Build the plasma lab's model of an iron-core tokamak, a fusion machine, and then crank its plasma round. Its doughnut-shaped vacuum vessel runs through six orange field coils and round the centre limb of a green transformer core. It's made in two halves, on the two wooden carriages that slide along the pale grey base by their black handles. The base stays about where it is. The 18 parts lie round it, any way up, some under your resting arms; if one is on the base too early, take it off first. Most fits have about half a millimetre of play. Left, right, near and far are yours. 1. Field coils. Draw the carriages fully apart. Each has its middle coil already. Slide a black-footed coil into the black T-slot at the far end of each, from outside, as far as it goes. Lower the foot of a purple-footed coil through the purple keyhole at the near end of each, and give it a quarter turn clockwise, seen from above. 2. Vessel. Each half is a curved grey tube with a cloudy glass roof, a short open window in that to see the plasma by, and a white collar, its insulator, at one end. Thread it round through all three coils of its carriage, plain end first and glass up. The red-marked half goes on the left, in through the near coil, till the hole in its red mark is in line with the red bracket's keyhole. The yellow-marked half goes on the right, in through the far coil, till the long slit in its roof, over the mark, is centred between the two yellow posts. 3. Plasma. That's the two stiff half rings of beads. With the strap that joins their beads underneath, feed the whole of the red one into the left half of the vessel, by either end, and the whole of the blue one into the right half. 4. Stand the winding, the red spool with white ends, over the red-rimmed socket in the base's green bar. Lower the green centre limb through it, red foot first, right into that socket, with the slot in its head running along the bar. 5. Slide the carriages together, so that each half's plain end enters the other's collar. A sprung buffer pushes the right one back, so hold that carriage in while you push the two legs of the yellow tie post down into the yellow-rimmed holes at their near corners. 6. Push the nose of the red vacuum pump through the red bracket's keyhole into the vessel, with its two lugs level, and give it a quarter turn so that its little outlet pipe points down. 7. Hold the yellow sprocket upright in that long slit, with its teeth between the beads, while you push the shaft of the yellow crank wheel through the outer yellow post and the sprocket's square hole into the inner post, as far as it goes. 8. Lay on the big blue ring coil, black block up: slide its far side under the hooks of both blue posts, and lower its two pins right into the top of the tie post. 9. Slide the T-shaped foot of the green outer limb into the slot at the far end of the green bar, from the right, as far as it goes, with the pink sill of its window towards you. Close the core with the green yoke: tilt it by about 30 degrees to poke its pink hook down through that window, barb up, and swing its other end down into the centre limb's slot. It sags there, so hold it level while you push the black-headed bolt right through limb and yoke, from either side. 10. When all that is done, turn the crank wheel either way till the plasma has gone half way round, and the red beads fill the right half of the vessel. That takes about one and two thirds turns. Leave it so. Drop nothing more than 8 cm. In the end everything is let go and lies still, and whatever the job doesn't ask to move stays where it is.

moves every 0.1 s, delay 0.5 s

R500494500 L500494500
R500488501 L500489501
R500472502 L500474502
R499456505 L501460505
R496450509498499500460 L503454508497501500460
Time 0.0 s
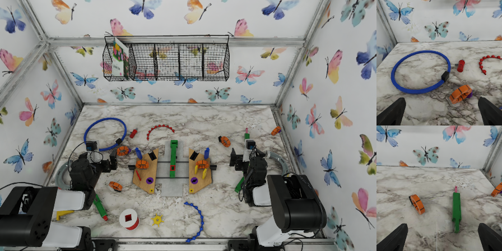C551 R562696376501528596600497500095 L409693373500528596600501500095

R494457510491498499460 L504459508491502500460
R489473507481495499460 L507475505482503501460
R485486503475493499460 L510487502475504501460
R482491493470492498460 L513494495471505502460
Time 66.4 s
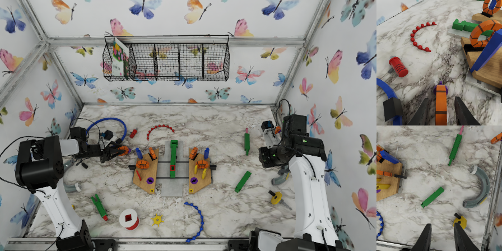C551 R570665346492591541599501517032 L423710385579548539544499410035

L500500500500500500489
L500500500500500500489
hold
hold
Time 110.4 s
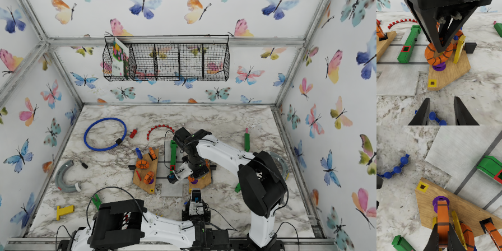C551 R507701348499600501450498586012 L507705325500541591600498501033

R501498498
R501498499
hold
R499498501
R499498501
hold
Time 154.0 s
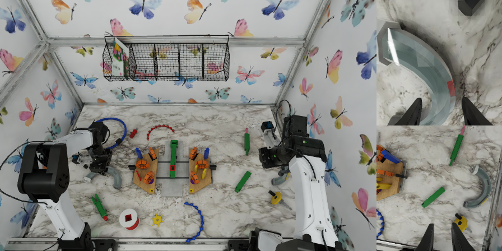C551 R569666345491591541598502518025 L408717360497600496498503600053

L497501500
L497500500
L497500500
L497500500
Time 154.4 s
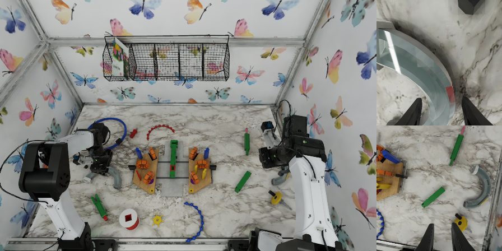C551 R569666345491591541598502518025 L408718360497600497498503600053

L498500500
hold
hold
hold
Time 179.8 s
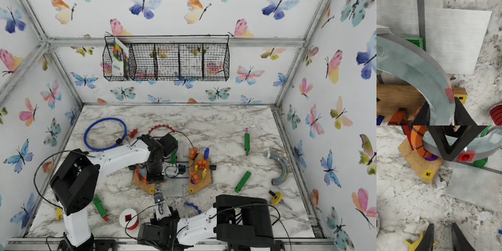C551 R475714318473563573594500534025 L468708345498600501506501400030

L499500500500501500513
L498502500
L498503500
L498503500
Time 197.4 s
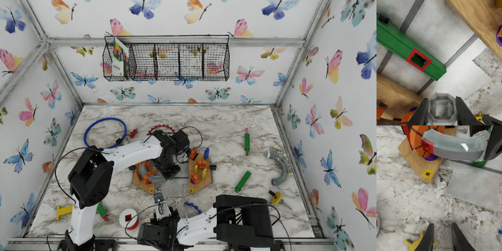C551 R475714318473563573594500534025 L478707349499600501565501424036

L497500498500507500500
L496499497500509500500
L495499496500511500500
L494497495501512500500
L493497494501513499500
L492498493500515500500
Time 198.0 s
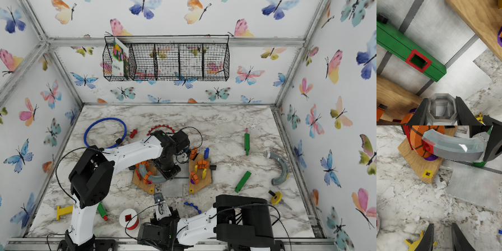C551 R475714318473563573594500534025 L478708349499600501565501424036

L491499493500516501500
L491499494500515501500
L492499494500515501500
L492499495499513501500
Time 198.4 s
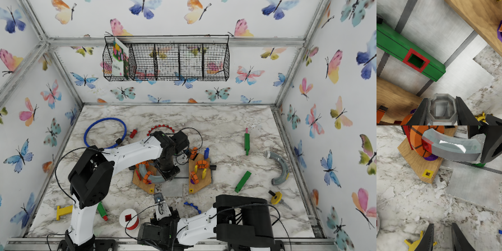C551 R475714318473563573594500534025 L478708348499600501561501421036

L493499495499512502500
L493498495499511502500
L493498495499510502500
L493498495499510501500
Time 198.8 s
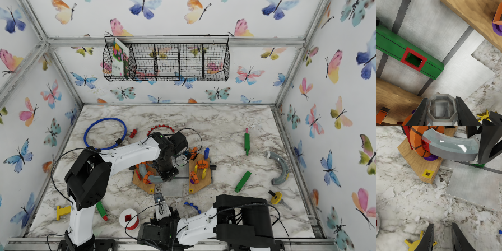C551 R475714318473563573594500534025 L477708348501600502556501417037

L494498496499508501500
L494498496499507502500
L496498497499503501500
L496498498
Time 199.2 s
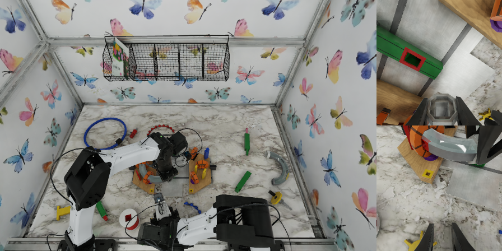C551 R475714318473563573594500534025 L477708348501600502553501415037

L497498498
L498499498
L498499499
L498499499
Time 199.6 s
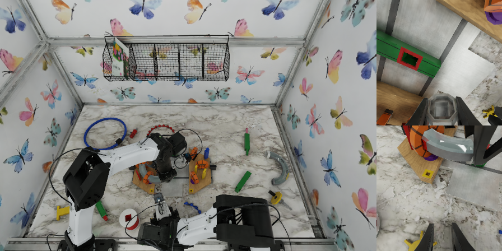C551 R475714318473563573594500534025 L476708347500600502548501412037

L498499499
L498499499
L498499499
L498499499
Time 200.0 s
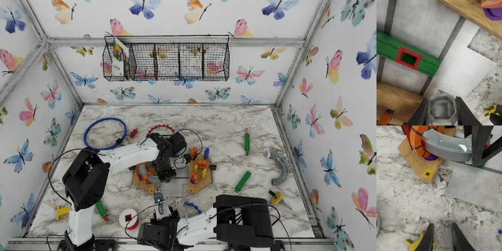C551 R475714318473563573594500534025 L476708347500600501545501411037

L498499499
L498499499
L498499499
L499499499
L499499499
L499499499
L499499499
L499499499
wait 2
L499499499500500501500
L500500500500501501500
L499499499500503501500
L497499498500506501500
L494499497500510501500
L492500496500514501500
L492501496500514501500
L492501496500514501500
L491502496500516502500
L491502495500515503500
L492502496500514503500
L493502496500511503500
L495501498500506502500
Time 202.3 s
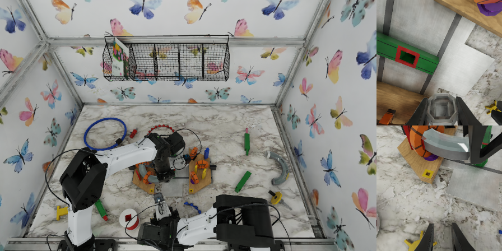C551 R475714318473563573594500534025 L475707347502600501541500409037

L496501499500504502500
L497501499500503502500
L497501500
L498501500
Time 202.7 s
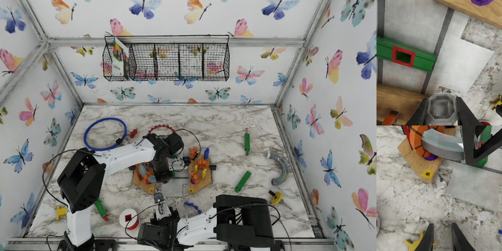C551 R475714318473563573594500534025 L474707346502600501533501406037

L498501499
hold
hold
hold
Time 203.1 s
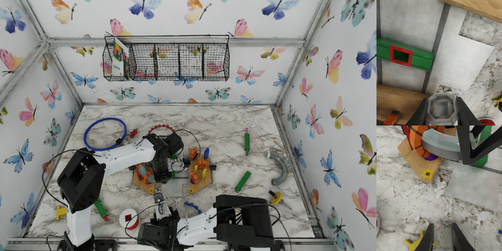C551 R475714318473563573594500534025 L474707346501600501529501404037

L497501499500504500500
L496501499500508500500
L493501498500512500500
L492501499500514500500
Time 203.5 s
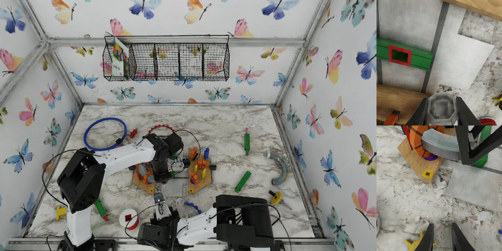C551 R475714318473563573594500534025 L473707346500600501528501404037

L492501499500515500500
L491501499500516500500
L492501500500514500500
L494500501500511500500
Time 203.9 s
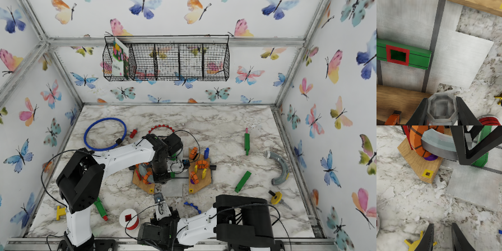C551 R475714318473563573594500534025 L472707345500600501522501402037

L497500501500507500500
L498500502500504500500
L499500502
hold
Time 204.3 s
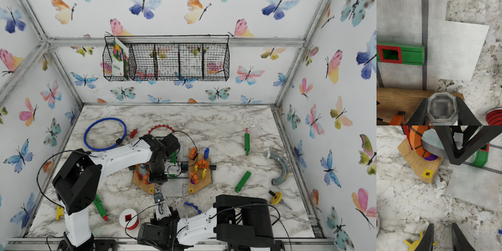C551 R475714318473563573594500534025 L470708345500600501509501400037

hold
hold
hold
hold
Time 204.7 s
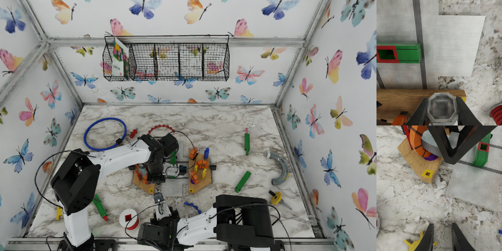C551 R475714318473563573594500534025 L469708345500600501502501400037

hold
hold
hold
hold
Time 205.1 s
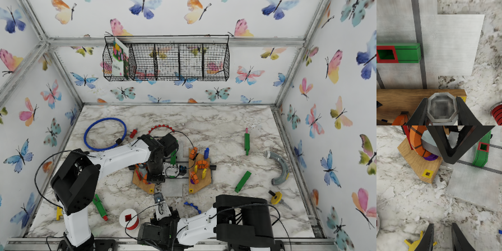C551 R475714318473563573594500534025 L469708345500600500500500400037

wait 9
L500500500
L499500500
hold
hold
hold
hold
hold
hold
hold
hold
L499500500
L498500500
hold
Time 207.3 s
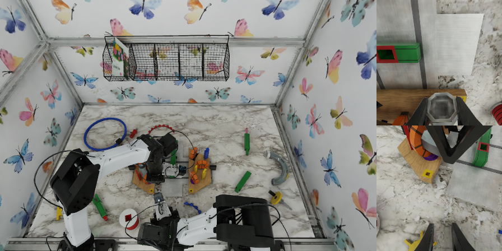C551 R475714318473563573594500534025 L469708345500600500500500400037

hold
hold
hold
hold
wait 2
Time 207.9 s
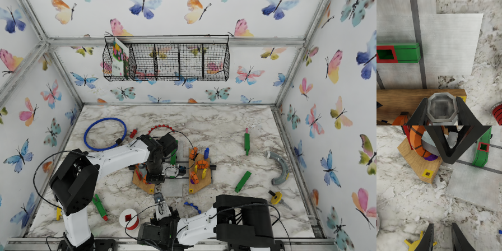C551 R475714318473563573594500534025 L468708345501600501500501400037

L498500500
L498500500
L498500500
L498500500
L498500500
L498500500
L498500500
L498500500
L498500500
L498500500
L498500500
L498500500
L497500500
L497500500
L497500500
L497500500
L497500499
L498500500
L498500500
L497500500
L498500500
L498500500
L498500500
L497500499
L497500499
L497500499
L497500499
L497500499
L497500499
L497500499
L497500499
L497500499
L497500500
L497500499
L497500499
L497500499
L497500499
L497500499
L497500499
L497500499
L497500499
L497500499
L497500499
L497500499
L497500499
L497500499
L497500499
L497500499
L497500499
L497500499
L497500499
L497500499
L497500499
L497500499
L497500499
L497500499
L497500499
L497500499
L497500499
L497500499
L497500499
L497500499
L497500499
L497500499
L497500499
L497500499
L497500499
L497500499
L497500499
L497500499
L497500499
L497500499
L497500499
L497500498
L497500499
L497500499
L497500499
L497500499
L497500499
L497500499
L497500499
L497500499
L497500499
L497500499
L497500498
L497500498
L497500498
L497500498
L497500499
L497500498
L497500498
L497500498
L497500498
L497500499
L497500499
L497500498
L497500498
L497500498
L497500498
L497500498
L497500498
L497500498
L497500498
L497500498
L497500498
L497500498
L497500498
L497500499
L497500499
L496500499
L497500499
L497500499
L497500499
L497500499
L497500499
L497500499
L497500499
L497500499
L497500499
L496500499
L496500499
L496500499
L496500499
L496500499
L496500499
L496500499
L496500499
L496500499
L496500499
L496500499
L496500499
L496500498
L496500498
L497500498
L496500498
L497500499
L497500498
L497500498
L497500498
L497500499
L497500498
L497500498
L497500499
L496500498
L496500498
L496500498
L496500498
L496500498
L496500498
L496500498
L496500498
L496500498
L496500498
L496500498
L496500498
L496500499
L497500499
L497500499
L497500499
L497500499
L497500499
L497500499
L497500499
L497500499
L497500499
L497500499
L497500499
L497500499
L497500498
L497500499
L497500499
L497500499
L497500499
L497500499
L497500499
L497500499
L497500499
L497500499
L497500499
L497500498
L497500498
L497500498
L497500498
L497500498
L497500498
L497500498
L497500498
L497500498
L497500498
L497500498
L497500498
L497500498
L497500498
L497500498
L497500498
L497500498
L497500498
L497500498
L497500498
L497500498
L497500498
L497500498
L497500498
L497500498
L497500498
L497500498
L496500498
L497500498
L497500498
L497500498
L497500498
L497500498
L497500498
L497500498
L497500498
L497500498
L497500498
L497500498
L497500498
L497500498
L497500498
L497500498
L497500498
L497500498
L497500498
L497500498
L497500498
L497500498
L497500498
L497500498
L497500498
L497500498
L497500498
L497500498
L497500498
L497500498
L497500498
L497500498
L497500498
L497500498
L497500498
L497500497
L497500497
L497500497
L497500497
L496500497
L497500497
L497500497
L497500497
L497500498
L497500497
L497500497
L497500497
L497500497
L497500497
L497500497
L497500497
L497500497
L497500497
L497500497
L497500497
L497500497
L497500497
L497500498
L497500498
L497500498
L497500498
L497500498
L497500498
L497500498
L497500498
L497500498
L497500498
L497500498
L497500498
L497500498
L497500498
L497500498
L497500497
L497500498
L497500498
L497500498
L497500497
L497500498
L497500498
L497500498
L497500498
L497500498
L497500498
L497500498
L497500498
L497500498
L497500498
L497500498
L497500498
L497500498
L497500498
L497500498
L497500498
L497500498
L497500499
L497500499
L497500499
L497500499
L497500499
L497500499
L497500499
L497500499
L497500499
L497500499
L497500499
L498500499
L498500498
L498500499
L498500499
L497500499
L497500499
L498500499
L498500499
L498500499
L498500498
L498500499
L497500499
L498500499
L498500498
L498500498
L498500498
L498500499
L498500499
L498500498
L498500498
L498500499
L498500499
L498500498
L498500498
L498500498
L498500498
L498500498
L498500499
L498500498
L498500498
L498500498
L498500498
L498500498
L498500498
L498500498
L498500498
L498500499
L498500499
L498500499
L498500499
L498500499
L498500499
L498500499
L498500499
L498500499
L498500499
L498500499
L498500499
L498500499
L498500499
L498500499
L498500499
L498500499
L498500499
L498500499
L498500499
hold
L498500499
L498500499
L498500499
hold
L499500499
hold
hold
hold
hold
hold
hold
hold
hold
hold
hold
hold
hold
hold
hold
hold
L499500500
hold
hold
hold
hold
hold
hold
hold
hold
hold
hold
hold
hold
hold
hold
L500500500
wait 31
L501500500
hold
hold
hold
hold
hold
hold
hold
L501501500
L501501501
hold
hold
hold
hold
hold
hold
hold
hold
hold
hold
L501501501
L501501502
L501501502
L501501502
L501502502
L501502502
L501502502
L501502502
L501502502
L501502502
L501502502
L501502502
L501502502
L501502502
L501502502
L501502502
L501502503
L501502502
L501502502
L501502502
L501502502
L501502502
L501502502
L501502502
L501502503
L502503503
L501503503
L502503503
L502503503
L502502503
L502503503
L501503502
L501503502
L502503502
L502502502
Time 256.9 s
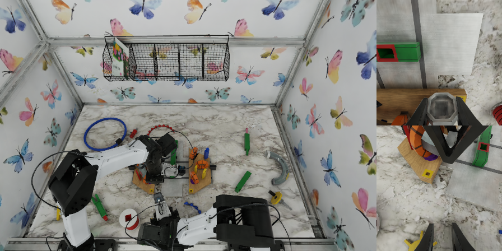C551 R475714318473563573594500534026 L468707345501600501500501400037

L502502502
L501502502
L501502502
L501502501
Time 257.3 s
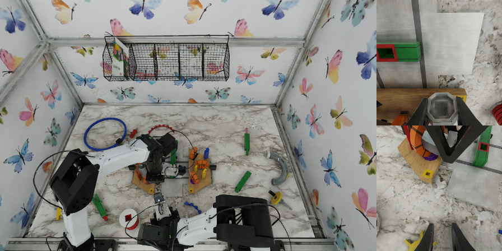C551 R475714318473563573594500534026 L468707345500600500501500400037

L501502499
L501502499
L501502500
L501502499
L501502500
L501502500
L501502500
L501502500
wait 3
L500501498501502499500
L500500497501505499500
L500500497501505499500
L500500497501504499500
L500500497500503499500
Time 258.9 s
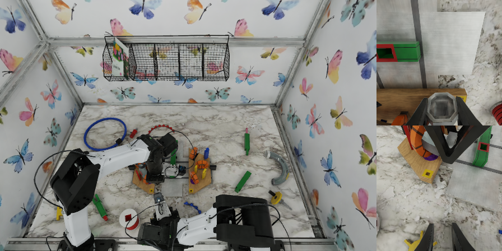C551 R475714318473563573594500534026 L468708345500600500501500400037

L501500497500503499500
L501500497500503499500
L501500497
L501500497
L501500497
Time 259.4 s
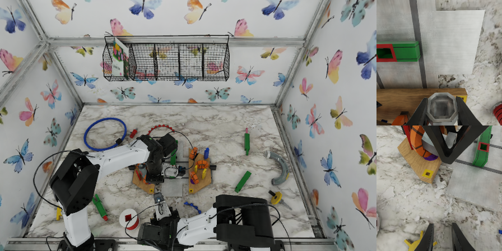C551 R475714318473563573594500534026 L468708345500600501499501400037

L501500497
L501500497
L500499497
L499498497
L499498497
L499499497
L499498497
L499499497
L499498497
L499499497
L499499497
L499498497
L499498497
L499498497
L499498497
L498497497
L498497497
L498497497
L498497497
L498497497
L499497497
L499497497
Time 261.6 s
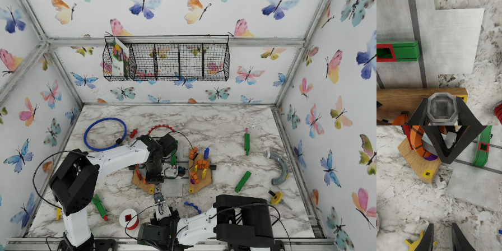C551 R475714318473563573594500534026 L468708345499600501498501400037

L499497497
L499497497
L499497497
L499497497
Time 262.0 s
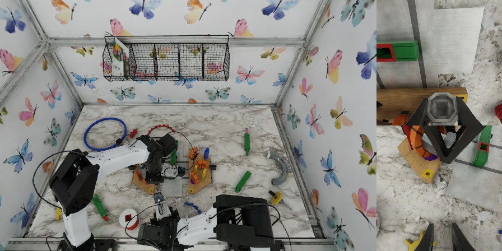C551 R475714318473563573594500534026 L468708345499600501498501400037

L499497497
L499497497
L499497498
L498496498
L499496498
L499496498
L499497498
L499496498
L500497499
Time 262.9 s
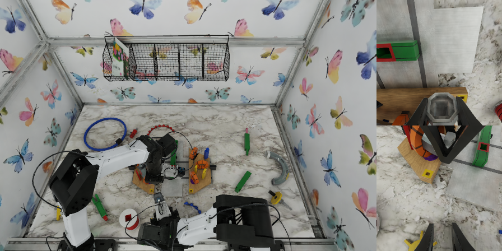C551 R475714318473563573594500534026 L467708345499600501497501400037

L500497499
L500497499
L500497499
L500497499
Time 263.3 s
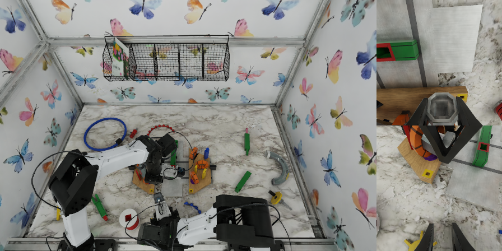C551 R475714318473563573594500534026 L467708345500600501496501400037

L500497499
L500498499
L500498499
L500499499500500500524
L500499499500500500524
L506499502501501498514
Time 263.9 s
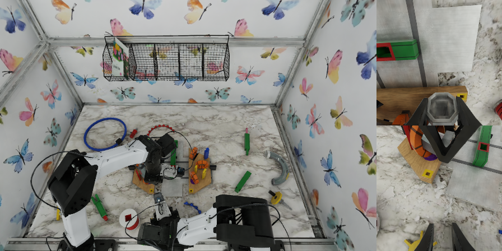C551 R475714318473563573594500534026 L467708345500600501496501400037

L510501505503502497500
L510502505503502497500
L509502505503502497500
L509502505503502497500
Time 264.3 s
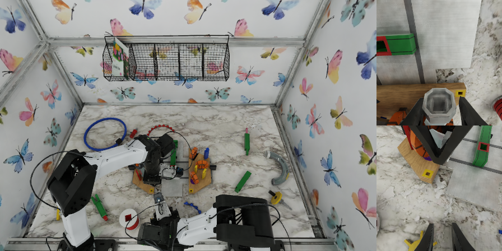C551 R475714318473563573594500534026 L465707344498600499497499400053

L509502505502502497500
L508501504502501497500
L506501502
L505501501
L503501500
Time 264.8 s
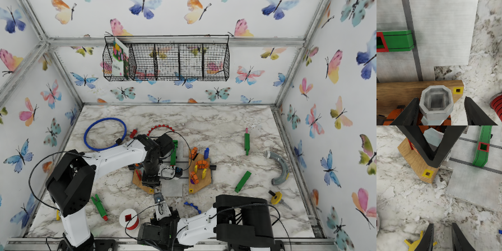C551 R475714318473563573594500534026 L465707344498600500497500400060

L502501499
L501501498
L501501498
L501501498
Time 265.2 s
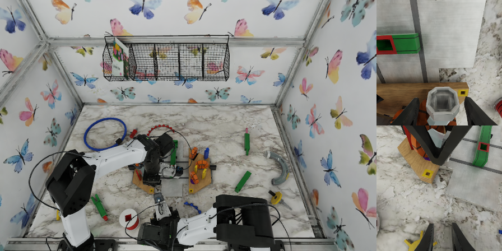C551 R475714318473563573594500534026 L466707345499600502497502400060

L501501498
L500501498
hold
hold
hold
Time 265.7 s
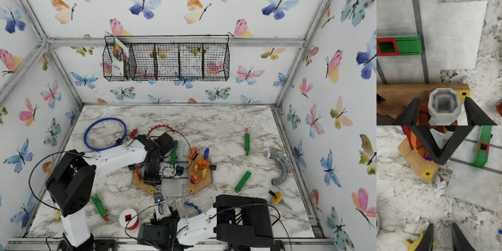C551 R475714318473563573594500534026 L466707345500600503497503400060

hold
L500499500
L500497500
L500491500
L500486500
L499477502
L498468504501498499500
L490464508502493497500
L481462510502489496500
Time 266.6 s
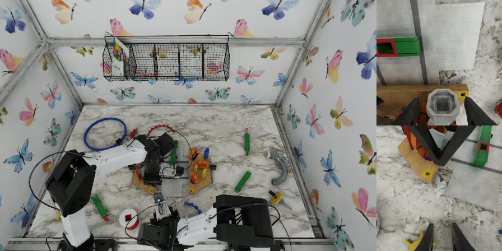C551 R475714318473563573594500534026 L466707345500600502497502400060

R500496506499502500533 L470462514503482495500
R500492512498504500533 L464462518504477493500
R500492511498504500518 L474471514504482495500
R501485520497507501500 L477475511504483495500
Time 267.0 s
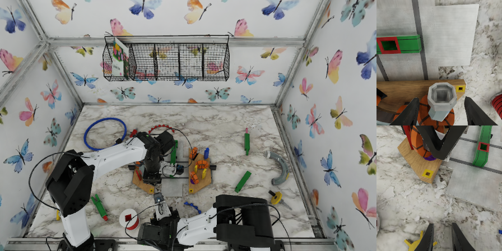C551 R475714318473563573594500534026 L466702345499600501497501400060

R504480527495510501500 L477478508504483495500
R504477529495511501500 L476479508504483495500
R508472531494513502500 L472478508504482495500
R512471529493512502500 L473480507504482495500
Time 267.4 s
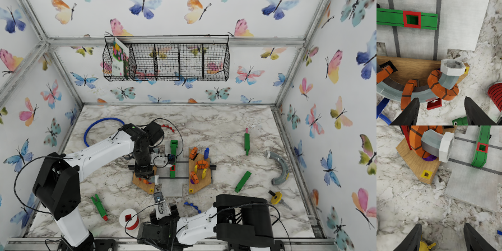C551 R475713320475564573595499532058 L456694350504600503516503401060

R516470531493513502500 L472481505503482495500
R513477521494510502500 L479485503502486496500
R515479520494510501500 L479484502503486496500
R518480521493511501500 L478484502503485496500
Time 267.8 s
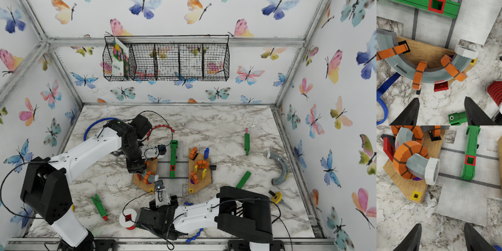C551 R476708329483566573598500522058 L450689352507600507530505405060

R520477526493513502500 L473482502504483495500
R525478532493516503500 L470480502505481495500
R527482532493516504500 L470480501505481495500
R526486528493515503500 L473482500505482495500
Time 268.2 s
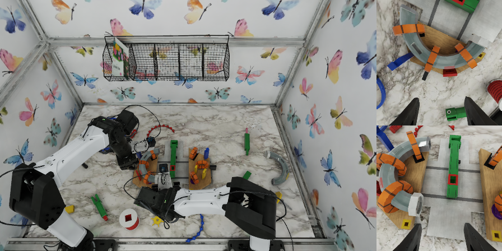C551 R480701338492569572600502509058 L443686354509599510543505410060

R527490528493515504500 L473483499505482495500
R527493528493516504500 L472483497505481495500
R526497526493515503500 L473483498505482495500
R528499526492516503500 L473482497505481495500
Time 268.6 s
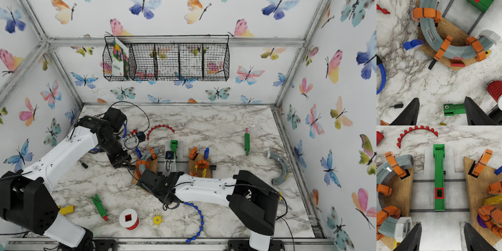C551 R485696347500572569600503496058 L436682354511598514556505417060

R530502525491516503500 L474483496505481495500
R530504523491515503500 L475485495505482495500
R532503522492516503500 L475485493505482495500
R533503521492516503500 L475484492506481495500
